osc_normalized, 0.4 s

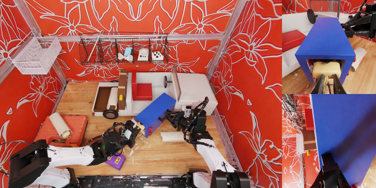R 309 -193 179, 64 71 -28, -20 -20 -96, 21. L 234 -29 161, 68 -69 -25, -71 -70 0, 17. Camera -127 -54 874, 65 1 -76, 0 -100 -1

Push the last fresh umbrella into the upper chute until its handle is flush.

[0.000, 0.000, 0.000, 0.000, 0.000, 0.000, 1.00, 0.071, -0.072, 0.020, -0.013, -0.016, 0.008, 0.65]
